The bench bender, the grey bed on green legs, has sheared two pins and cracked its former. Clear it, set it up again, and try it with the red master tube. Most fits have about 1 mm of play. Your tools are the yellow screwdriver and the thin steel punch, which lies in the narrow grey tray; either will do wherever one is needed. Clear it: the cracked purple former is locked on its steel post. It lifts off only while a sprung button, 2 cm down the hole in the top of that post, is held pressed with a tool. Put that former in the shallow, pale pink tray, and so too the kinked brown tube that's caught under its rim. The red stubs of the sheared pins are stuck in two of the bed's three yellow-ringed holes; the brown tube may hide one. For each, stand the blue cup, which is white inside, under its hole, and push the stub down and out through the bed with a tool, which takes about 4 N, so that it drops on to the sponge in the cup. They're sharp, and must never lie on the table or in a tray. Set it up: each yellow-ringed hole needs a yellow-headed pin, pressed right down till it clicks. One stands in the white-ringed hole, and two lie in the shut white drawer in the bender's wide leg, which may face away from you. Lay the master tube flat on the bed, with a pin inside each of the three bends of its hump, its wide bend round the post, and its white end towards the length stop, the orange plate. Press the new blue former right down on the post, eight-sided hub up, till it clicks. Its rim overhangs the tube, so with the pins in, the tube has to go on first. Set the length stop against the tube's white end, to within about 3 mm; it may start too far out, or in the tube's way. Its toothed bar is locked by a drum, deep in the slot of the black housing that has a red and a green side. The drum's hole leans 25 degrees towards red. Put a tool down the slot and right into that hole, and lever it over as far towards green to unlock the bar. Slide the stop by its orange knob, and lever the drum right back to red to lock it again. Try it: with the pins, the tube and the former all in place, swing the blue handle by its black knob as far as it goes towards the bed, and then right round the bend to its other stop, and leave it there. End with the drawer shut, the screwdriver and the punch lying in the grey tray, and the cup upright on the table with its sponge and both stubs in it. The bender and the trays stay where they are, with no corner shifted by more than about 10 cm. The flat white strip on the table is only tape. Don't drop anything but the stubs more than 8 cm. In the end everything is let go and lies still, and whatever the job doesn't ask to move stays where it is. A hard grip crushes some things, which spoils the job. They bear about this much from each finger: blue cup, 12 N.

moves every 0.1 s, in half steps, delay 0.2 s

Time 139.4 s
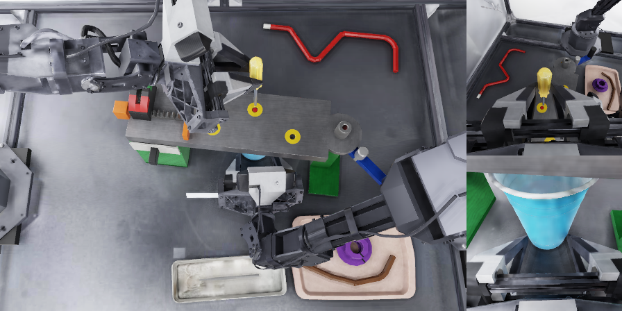C573 R507691311494539592600502506057 L508625319586547519522498403017

hold
hold
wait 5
L502506501
L504512501499500502490
L503514503
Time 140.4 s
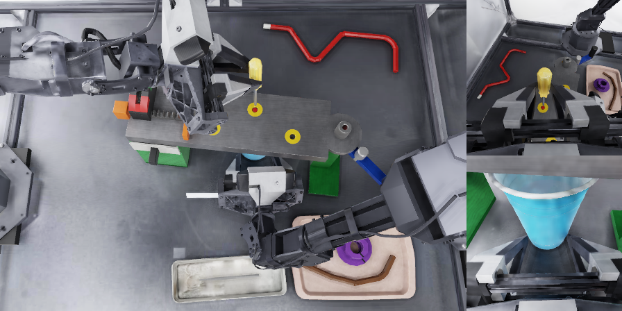C573 R507691311494539592600502506057 L508626319587546519522499403017

L504520501498500506490
L506526502498500506490
L506528502498500506490
L508532502498500508490
L507532504498500508490
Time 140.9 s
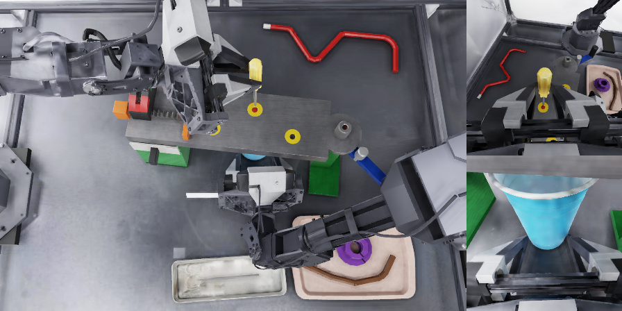C573 R507691311494539592600502506057 L508627319587546519522499403017

L508532502498500508490
L508528502498500506490
L508530502498500506490
L508530502498500506490
L506528500
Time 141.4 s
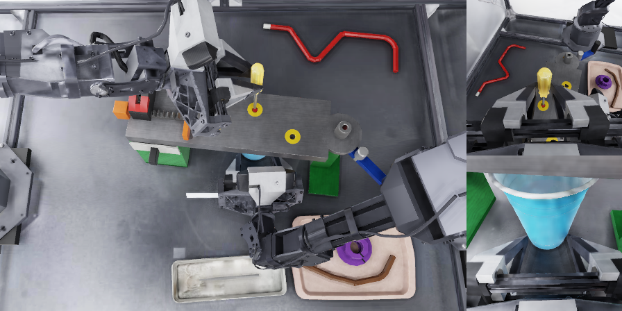C573 R507691311494539592600502506057 L509630319585548519522499402017

L504532499
L504534501
L504532501
L503534499
L502534501
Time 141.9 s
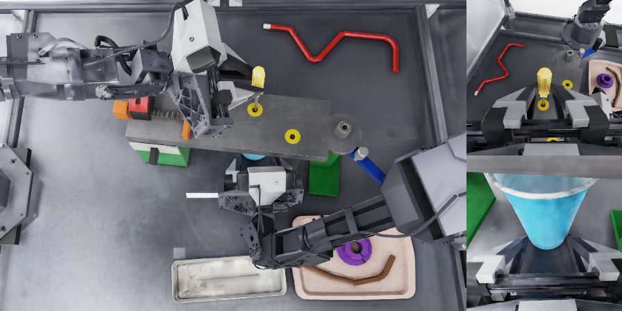C573 R507691311494539592600502506057 L509633319585549519522499402017

L504528501
L502522501
L502522501
L503518499
L503518499
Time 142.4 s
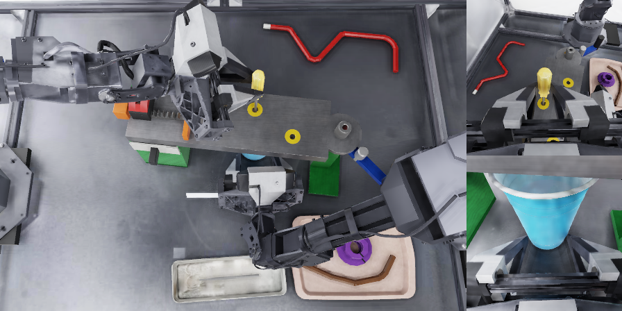C573 R507691311494539592600502506057 L509635319585549519522499402017

L503514499
L503514499
L500510500
L500504500
hold
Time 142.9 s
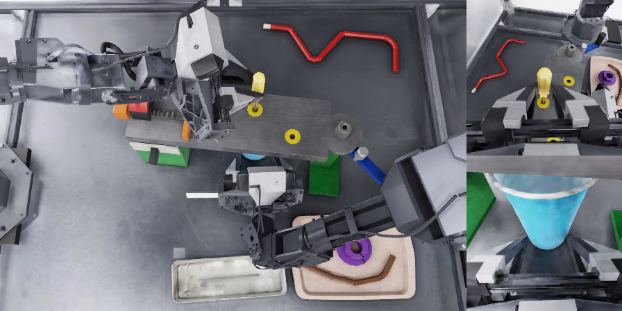C573 R507691311494539592600502506057 L509637319585550519522499402017

hold
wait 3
R502496473 L500472500
R503492449 L500444500
R504466420 L503418499
R504444399 L502398501
